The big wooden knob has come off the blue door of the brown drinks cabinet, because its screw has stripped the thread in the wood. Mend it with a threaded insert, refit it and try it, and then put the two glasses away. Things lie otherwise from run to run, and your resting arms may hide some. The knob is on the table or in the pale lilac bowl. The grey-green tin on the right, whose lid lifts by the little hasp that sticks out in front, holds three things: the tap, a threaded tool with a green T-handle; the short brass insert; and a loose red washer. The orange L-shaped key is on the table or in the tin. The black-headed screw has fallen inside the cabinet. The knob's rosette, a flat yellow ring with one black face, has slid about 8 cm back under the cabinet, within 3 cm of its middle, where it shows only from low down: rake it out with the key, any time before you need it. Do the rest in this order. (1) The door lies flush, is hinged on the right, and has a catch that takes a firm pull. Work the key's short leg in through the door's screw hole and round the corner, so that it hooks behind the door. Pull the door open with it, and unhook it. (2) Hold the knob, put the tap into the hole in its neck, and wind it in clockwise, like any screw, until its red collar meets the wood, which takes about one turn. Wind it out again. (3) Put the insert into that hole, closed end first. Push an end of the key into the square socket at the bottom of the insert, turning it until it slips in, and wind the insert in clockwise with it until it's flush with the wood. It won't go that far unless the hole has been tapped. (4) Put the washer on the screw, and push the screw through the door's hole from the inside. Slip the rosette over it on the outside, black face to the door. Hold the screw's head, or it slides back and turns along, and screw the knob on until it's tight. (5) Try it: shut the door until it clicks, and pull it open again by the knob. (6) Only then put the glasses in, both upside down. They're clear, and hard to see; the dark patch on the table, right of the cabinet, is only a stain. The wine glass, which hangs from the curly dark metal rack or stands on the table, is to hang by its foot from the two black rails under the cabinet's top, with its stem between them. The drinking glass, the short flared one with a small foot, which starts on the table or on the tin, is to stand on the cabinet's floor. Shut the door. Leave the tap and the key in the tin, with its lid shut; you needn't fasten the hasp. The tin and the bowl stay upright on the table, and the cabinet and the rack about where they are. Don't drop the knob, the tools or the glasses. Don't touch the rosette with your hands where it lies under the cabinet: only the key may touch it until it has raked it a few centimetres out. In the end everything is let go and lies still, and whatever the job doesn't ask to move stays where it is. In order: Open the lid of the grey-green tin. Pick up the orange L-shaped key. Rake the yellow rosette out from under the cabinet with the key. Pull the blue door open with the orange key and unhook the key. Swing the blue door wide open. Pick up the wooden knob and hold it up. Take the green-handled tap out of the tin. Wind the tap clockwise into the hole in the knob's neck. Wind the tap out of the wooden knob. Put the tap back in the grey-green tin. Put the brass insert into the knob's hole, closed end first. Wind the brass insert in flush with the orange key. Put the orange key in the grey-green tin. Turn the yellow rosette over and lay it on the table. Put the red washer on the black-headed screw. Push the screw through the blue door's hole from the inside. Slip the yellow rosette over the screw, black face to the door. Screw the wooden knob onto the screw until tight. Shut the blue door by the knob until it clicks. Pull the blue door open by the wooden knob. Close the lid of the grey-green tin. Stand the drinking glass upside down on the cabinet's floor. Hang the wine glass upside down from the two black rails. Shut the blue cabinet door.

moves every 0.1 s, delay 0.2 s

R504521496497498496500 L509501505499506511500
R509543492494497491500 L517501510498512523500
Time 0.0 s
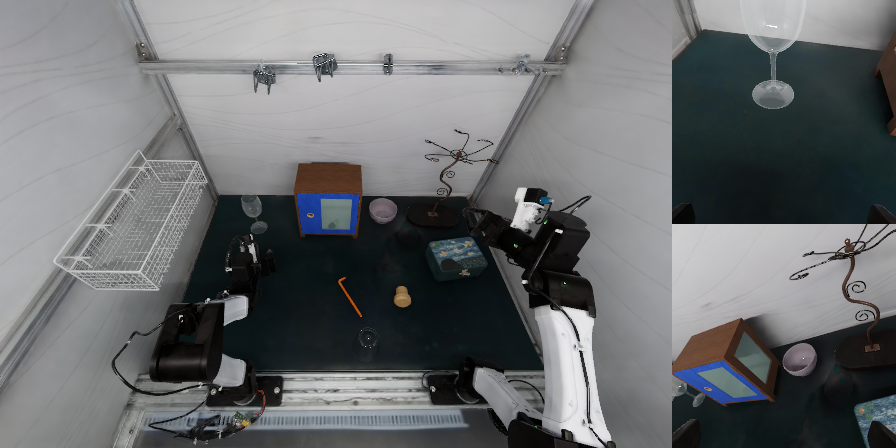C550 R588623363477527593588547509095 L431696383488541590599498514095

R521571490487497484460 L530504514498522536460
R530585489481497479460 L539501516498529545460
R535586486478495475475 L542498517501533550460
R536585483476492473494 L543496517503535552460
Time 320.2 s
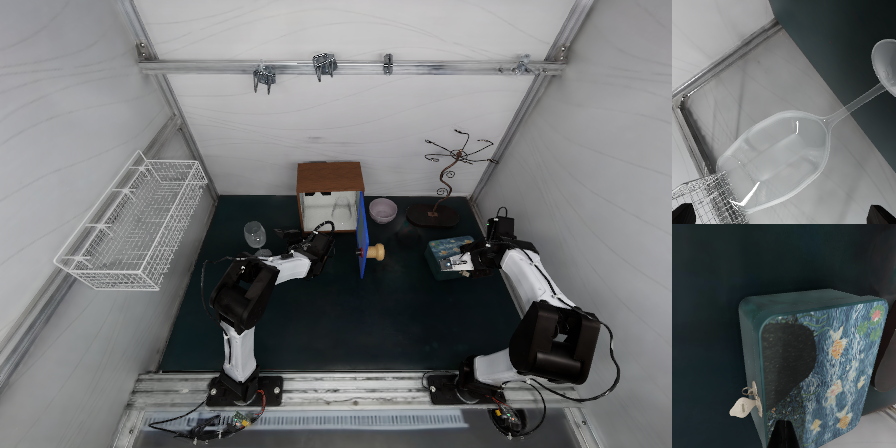C550 R602690369492590543485456589000 L446687387420517557472574439094

L494490500452504536500
L494490499470501523500
L494490499483500515500
L495491500492499509500
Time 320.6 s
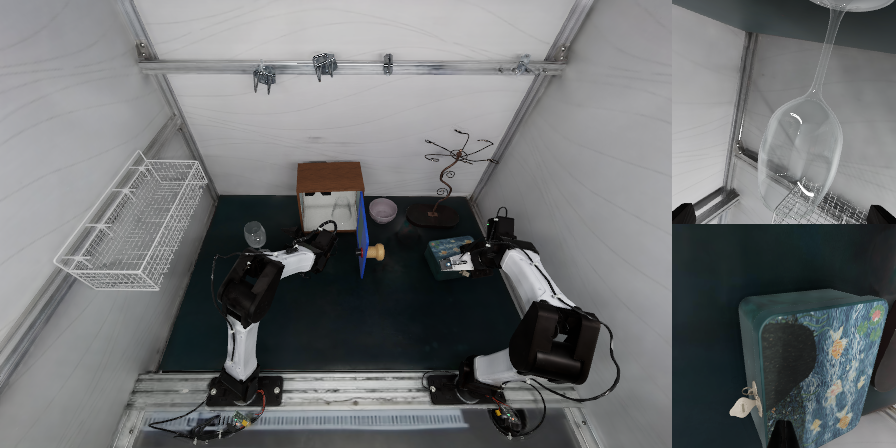C550 R602690369492590543485456589000 L446687389418515555447515416094

L495492499496498506500
L495492499498498504500
L495492499499498503500
L496493499
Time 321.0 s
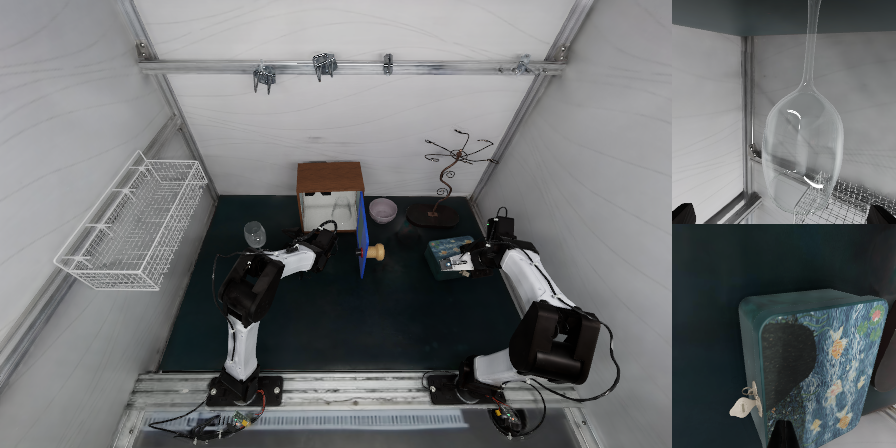C550 R602690369492590543485456589000 L446686389417514554445502416094

L497495500
L499496500
L500497501
L500497501
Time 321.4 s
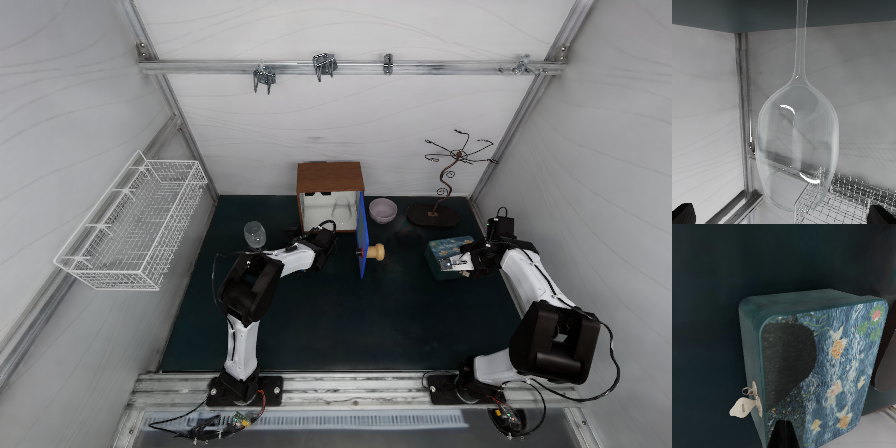C550 R602690369492590543485456589000 L445685389416512553447499415094

L500498500
hold
hold
L490501505502497499500
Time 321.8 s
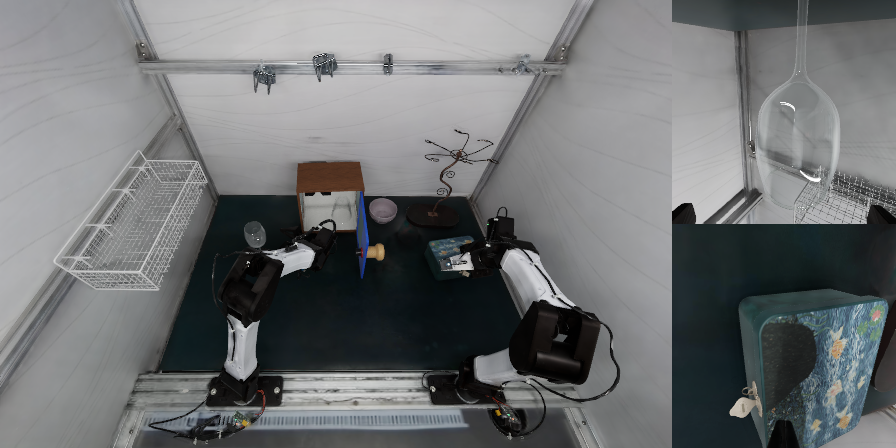C550 R602690369492590543485456589000 L445685389416512553447499415094

L480503510502493499500
L469505514501490500500
L466509515500489500500
L469512511498491501500
L475511509498492501500
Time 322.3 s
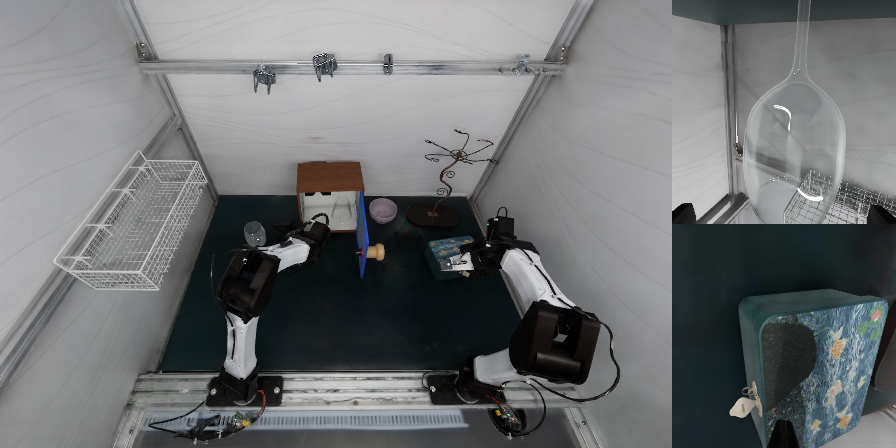C550 R602690369492590543485456589000 L437684392412512546454503411094

L481508507498494501500
L485506507499496501500
L491507502498498501500
L496507501
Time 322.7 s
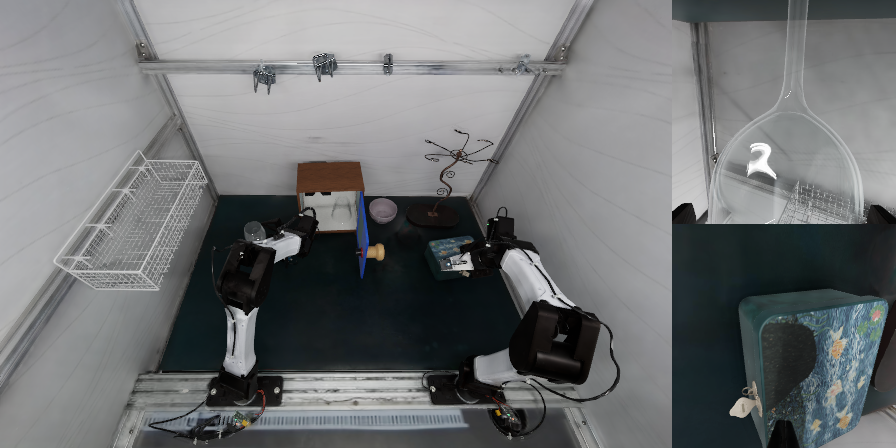C550 R602690369492590543485456589000 L428685395408512537463503407094

L500508499497500501500
L501508499497500501500
L501508499497500501500
L501508500497500501500
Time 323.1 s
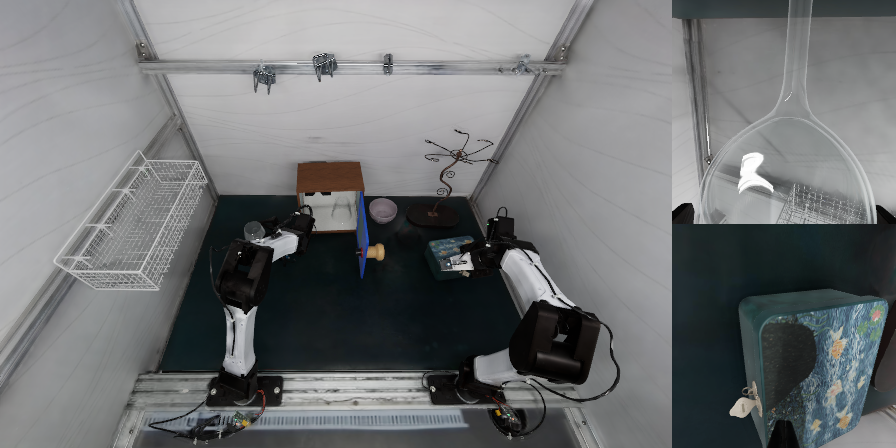C550 R602690369492590543485456589000 L426685396407512536464503407094

L502506500498500501495
L501503500499500500495
L501500500500500500490
L500499500500500500490
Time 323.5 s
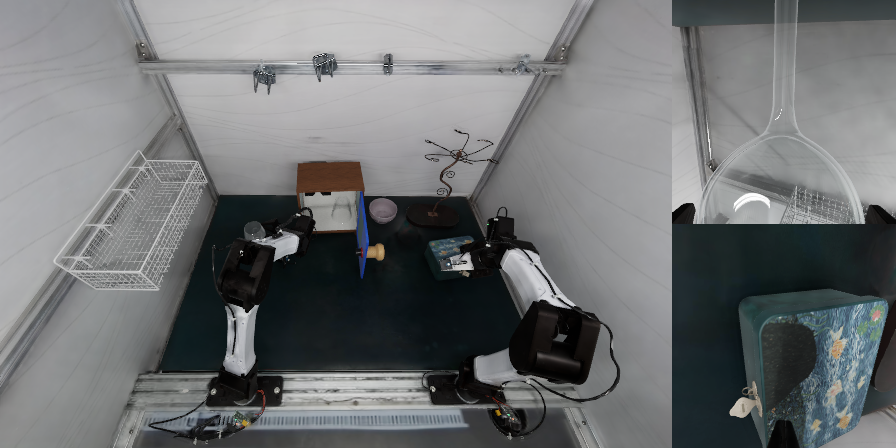C550 R602690369492590543485456589000 L426687395407512535464500407091

L500499500500500500490
L500499500500500500490
L500499500500500500490
L500500501500500500490
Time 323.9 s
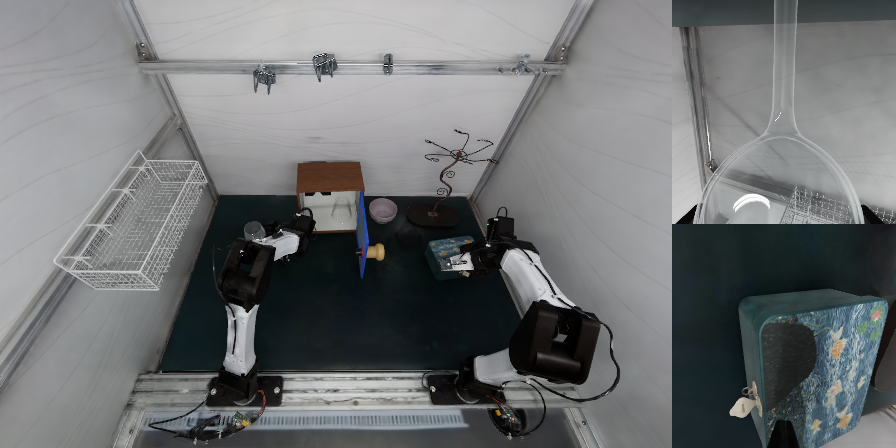C550 R602690369492590543485456589000 L426687395407512535465500407077

L500500501500500500490
L500500500500500500490
L501500500500501500490
L500500500500500500495
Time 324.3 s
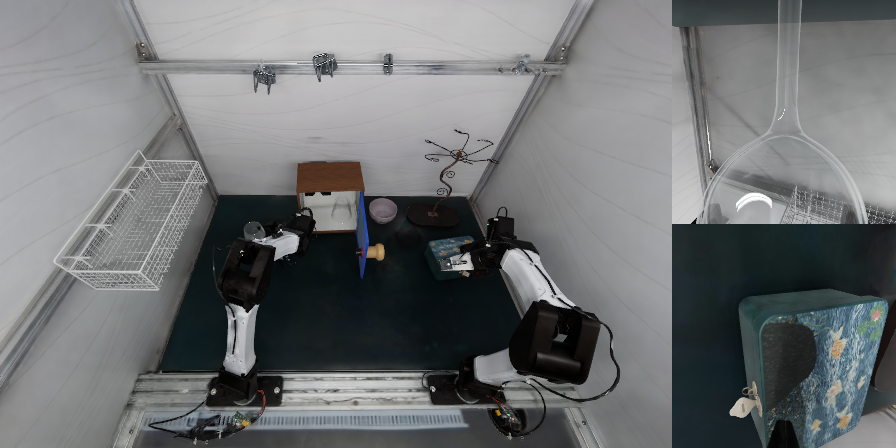C550 R602690369492590543485456589000 L426687395407512535465500406066

L500500500500500500495
L501490496501501498495
L503479494502502496505
L505473493514503490500
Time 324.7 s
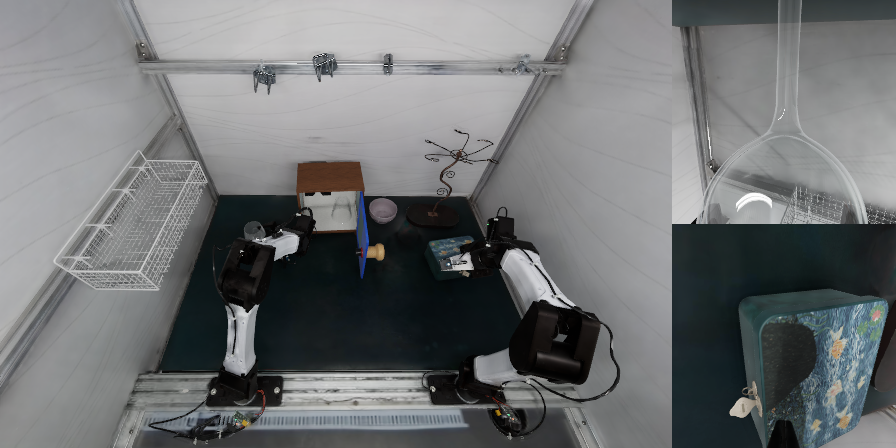C550 R602690369492590543485456589000 L426687395407512535464500407066

L509468493526503483500
L521472485543507471500
L533479481555510462500
L542489479560512454500
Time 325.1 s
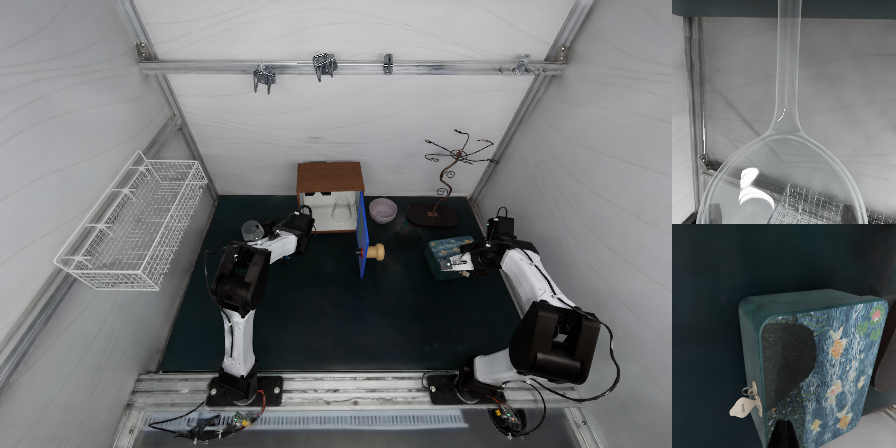C550 R602690369492590543485456589000 L427682393409515538464513408066

L548491486563513449500
L550493495563512444500
L551494499561512441500
L553497507558512438500
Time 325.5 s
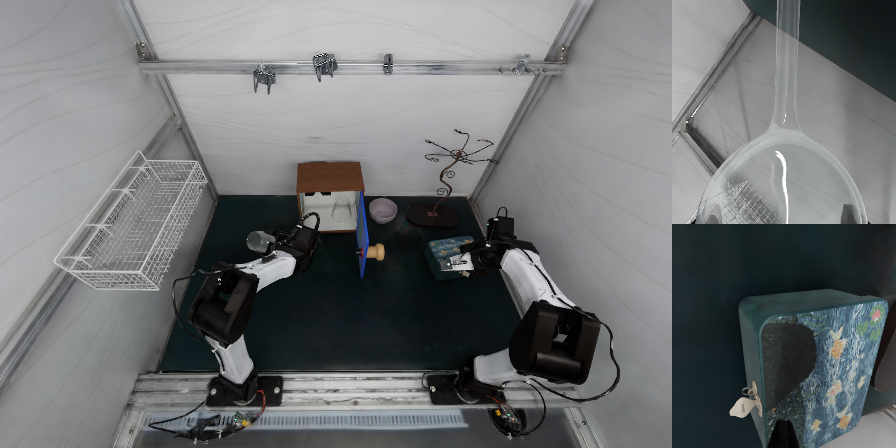C550 R602690369492590543485456589000 L438681384422523558469566431066

L555499512555512436500
L556495517554512432500
L558488520553512429500
L560480526553513426500
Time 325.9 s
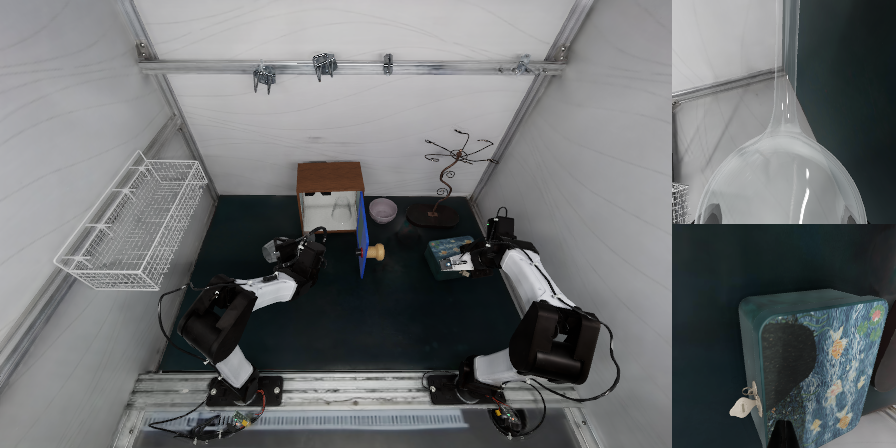C550 R602690369492590543485456589000 L452686382442527577506595471066

L562477530552514425500
L558477532549515425500
L554477532547516425500
L550478533544517428500
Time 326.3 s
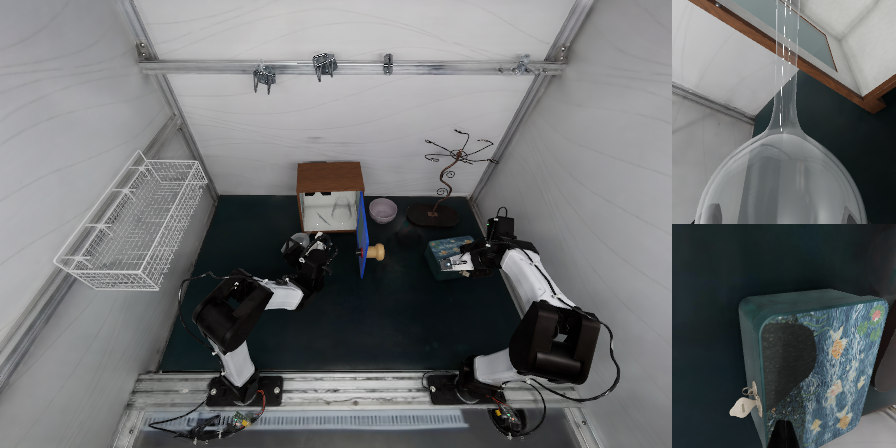C550 R602690369492590543485456589000 L467689388464520591560579506066

L550477534542518430500
L540482531532515447500
L529488526523512462500
L515484521516508476500
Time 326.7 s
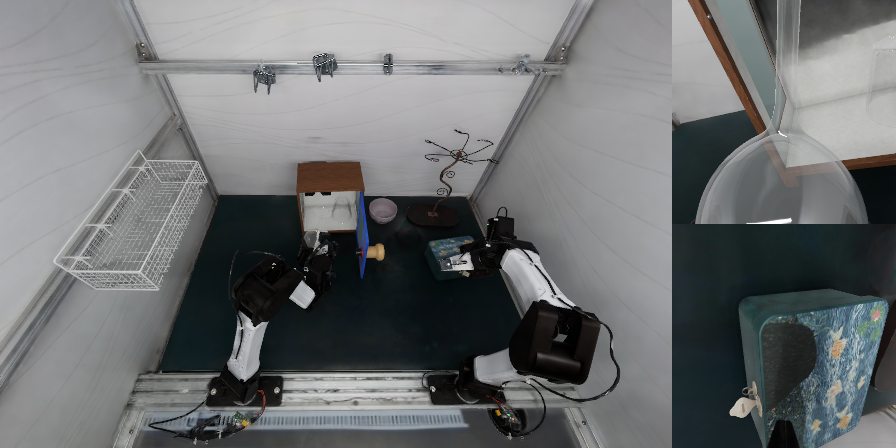C550 R602690369492590543485456589000 L480695398480507598594529517066

L505481520512504485500
L501479514510503490500
L503480508509504492500
L507484503507505494500
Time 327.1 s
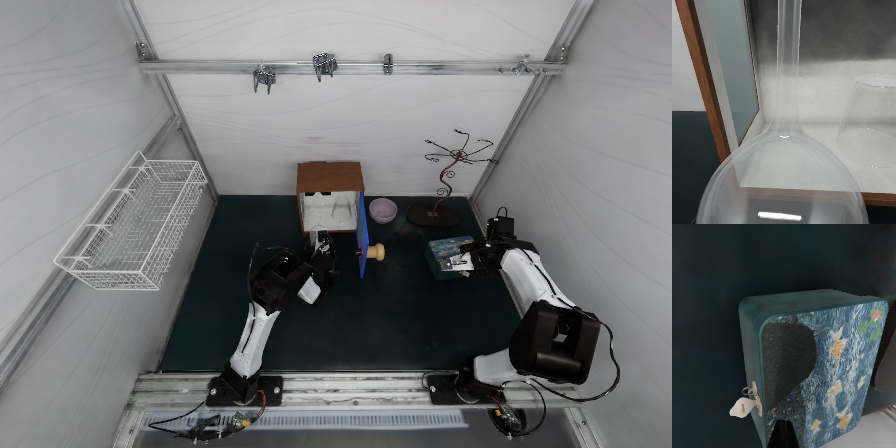C550 R602690369492590543485456589000 L483696405484501599598508516066

L508485502507506494500
L508485502507505495500
L508486502507505495500
L506487501506504496500
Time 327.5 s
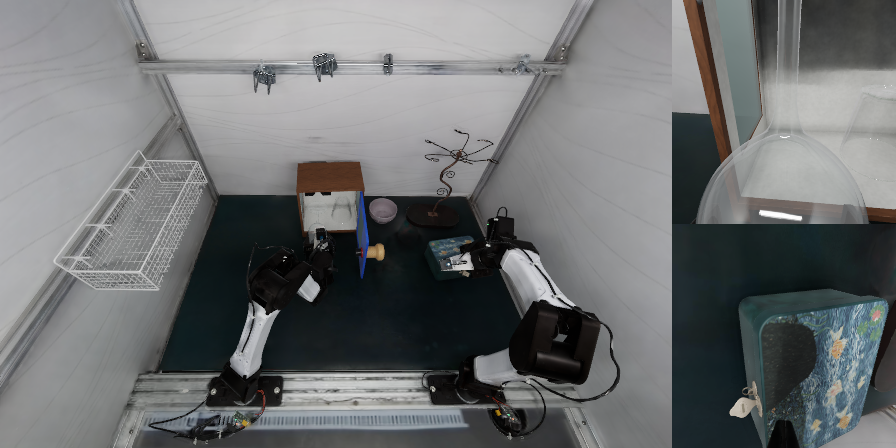C550 R602690369492590543485456589000 L483695406483500599598506517066

L505489501505503497500
L503492501503502498500
L501495501
hold
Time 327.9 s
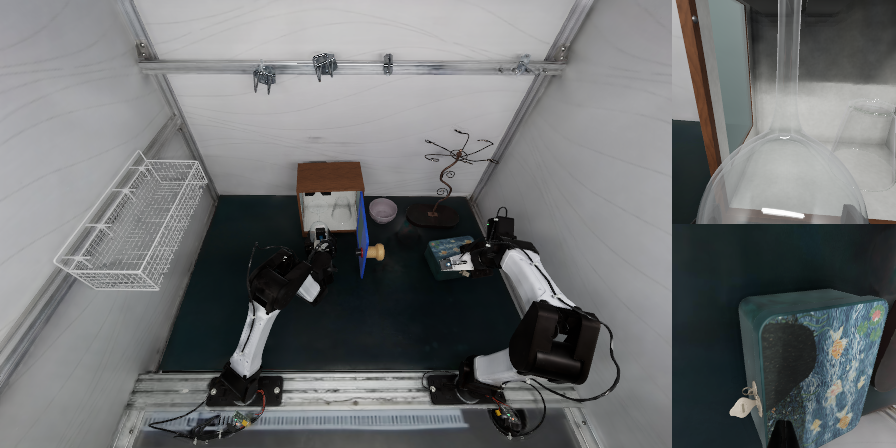C550 R602690369492590543485456589000 L484693406487496599599502513066

hold
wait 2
R483496503504505506500 L500501505
R466491506508509512500 L501502510499500500500
R444479509513513523500 L501503513
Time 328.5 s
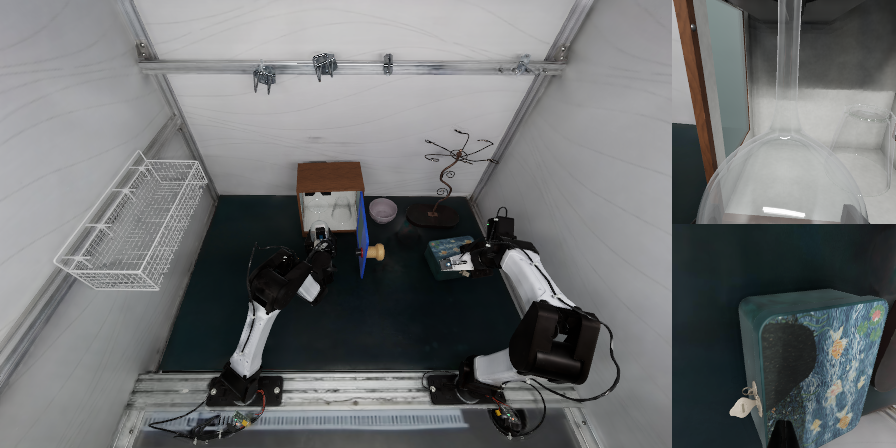C550 R602690369492590543486456589000 L485692406488495599599500512066

R431465512518515531500 L501508512498501502500
R426454514520515541500 L501512512497501503500
R424450514519514548500 L501513513496501503500
R425453514511511557500 L502511514497501503500
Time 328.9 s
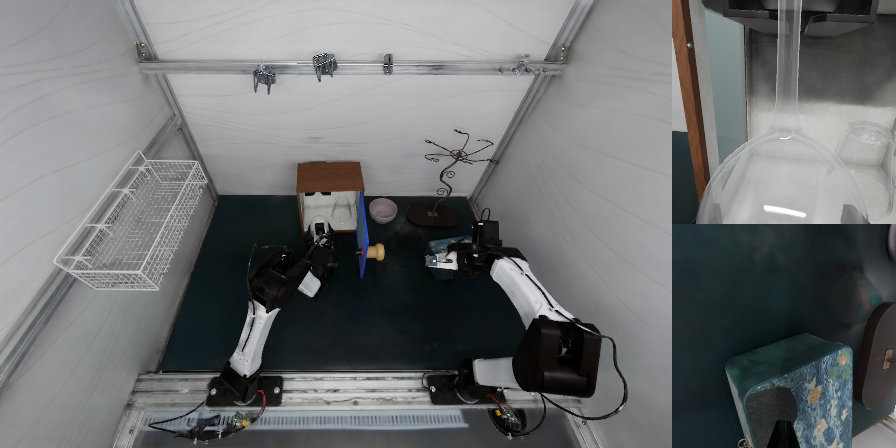C550 R585686370480583553502446584000 L485689410487493599599498513066

R423454514505507563500 L502509515497501503500
R424454512497501566500 L501510515498501504500
R424452508493496566500 L501509516498501504500
R428457509488493559500 L501509516498501504500
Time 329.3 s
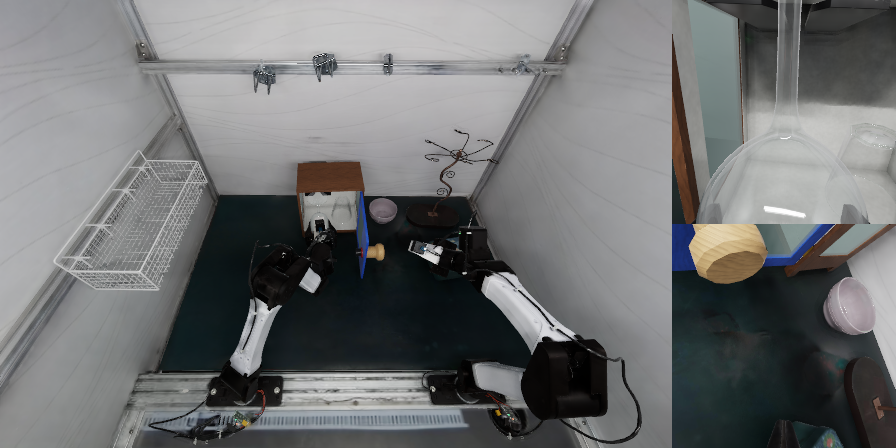C550 R564678372451559564539449577000 L485690414487492599599498512066

R431464510485491552500 L501508516498501504500
R444473504487491536500 L501509516498501504500
R457481497491492523500 L501509516498501504500
R475480495497495513500 L501508517498501504500
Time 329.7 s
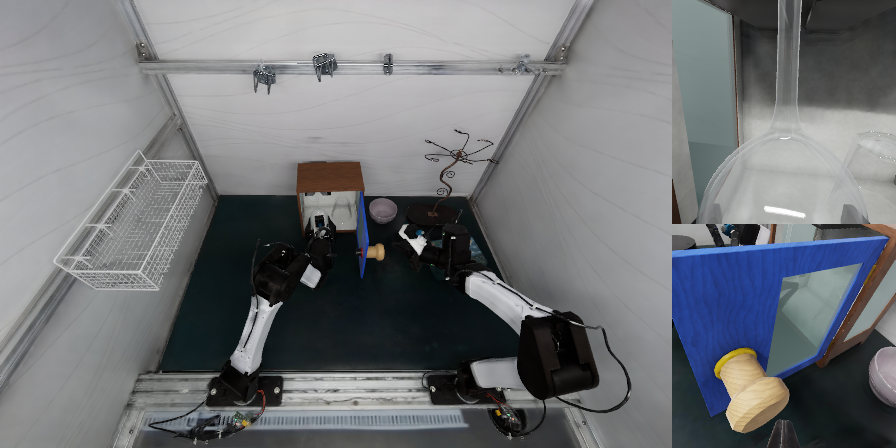C550 R542673375423534555554487583000 L484690420488491599599498512066

R487482498501497508500 L501509517498501504500
R494487501502499505500 L502509518498501504500
R496489502503499504500 L501510518498501504500
R496490502503499503500 L501510518498501504500
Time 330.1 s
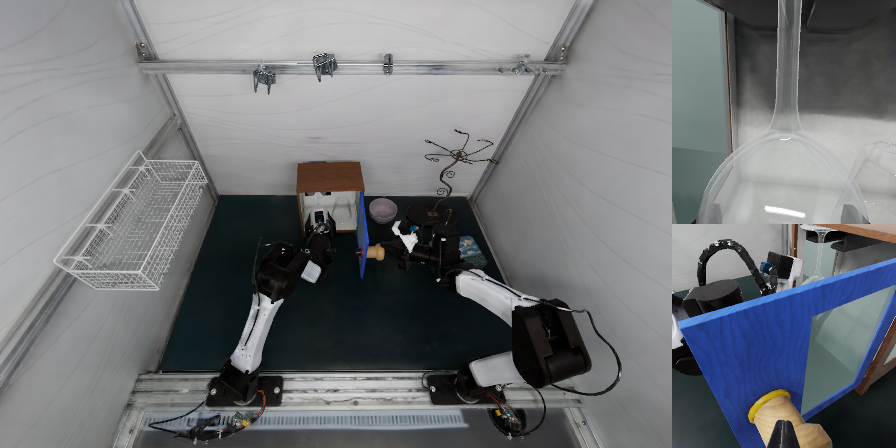C550 R535670374417527549551501586000 L484690425488490599599497512066

R497491501503499503500 L501511517497500504500
R497492501502499502500 L501511517497500504500
R498494500 L502512517496500504500
R498497500 L502512517496501504500
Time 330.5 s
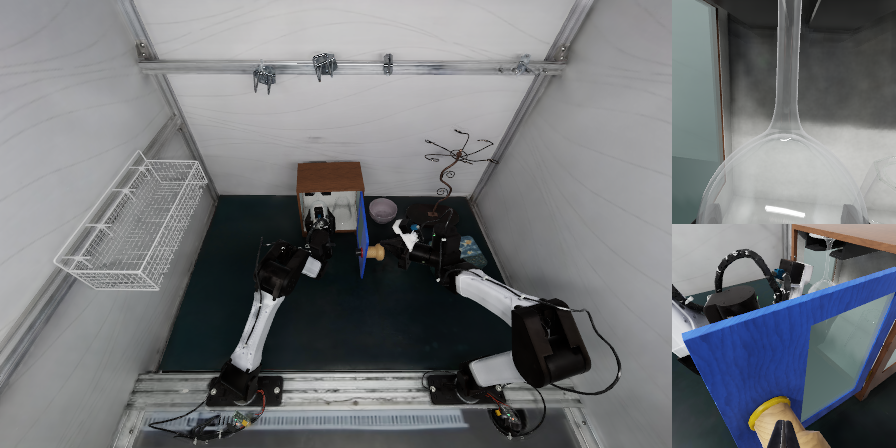C550 R534669375416525549551501586000 L483690431488488599599497512066

R499497501 L501513518496501504500
R500498501 L500512517497500504500
L499511517498500503500
L500514511497500503500
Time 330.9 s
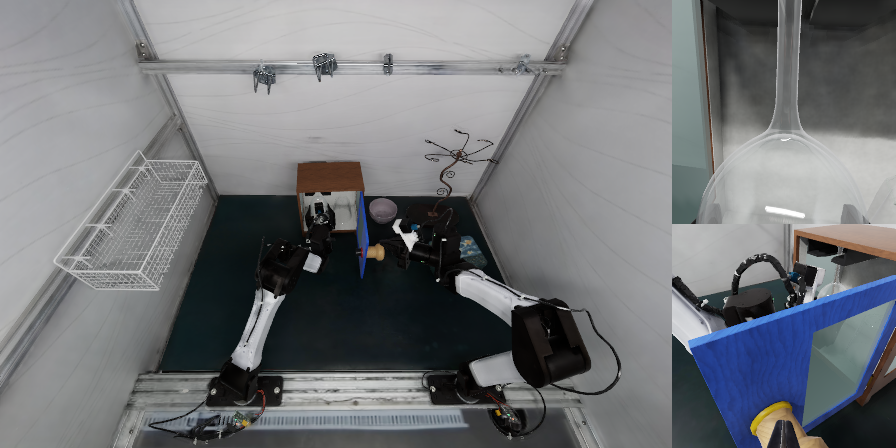C550 R534668374416524549550501587000 L483690436488488598599497512066

L501515506496500504500
L502515502496500504500
L503513501496500504500
L503511501497500503500
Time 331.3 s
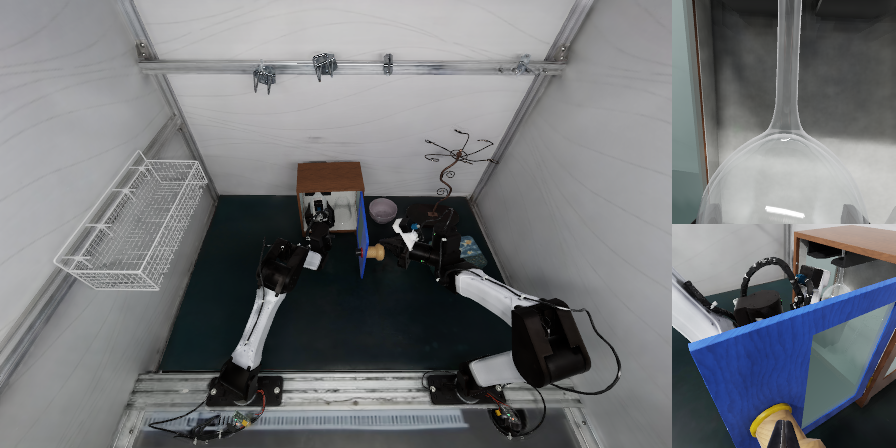C550 R534668375416523549550500587000 L483692440487487598599497512066

L503509501497500503500
L503509501497500503500
L502509501497500503500
L502509500497500503500
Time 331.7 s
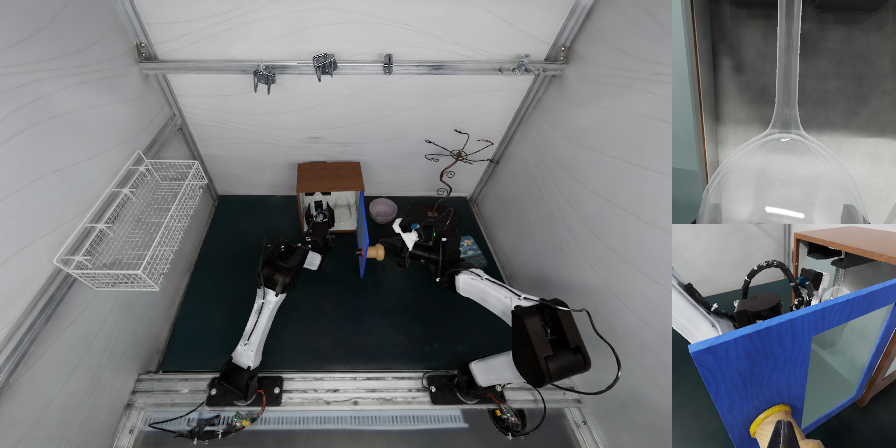C550 R534668375416523549550500587000 L483692440487488598599497512066

L501507500498500502500
L501503500
hold
hold
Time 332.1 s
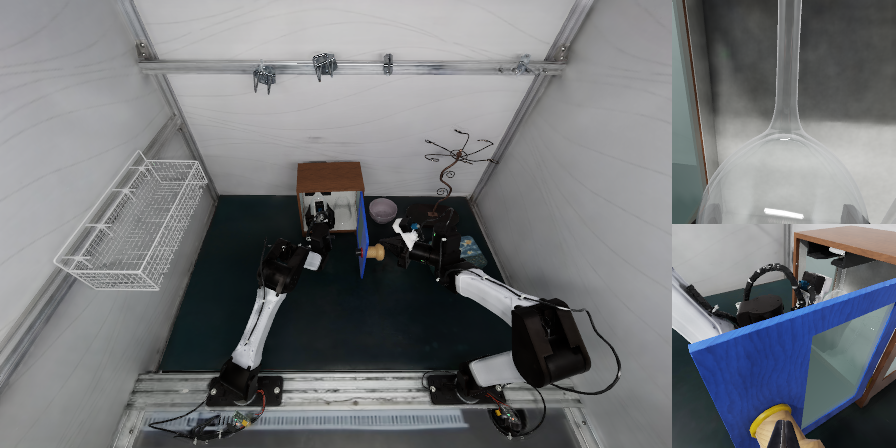C550 R534668375416523549550500587000 L483695440487490599599499513066

hold
hold
L500499500500500500516
L500499500500500500516
L500500500500500500510
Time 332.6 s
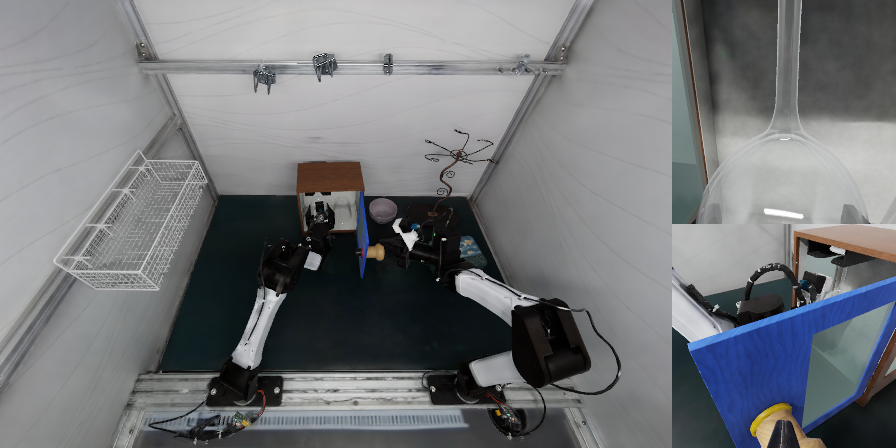C550 R534668375416523548550501587000 L483695440487490599599500513068

hold
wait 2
L500496487501500500500
L501491475502499499500
L500491469
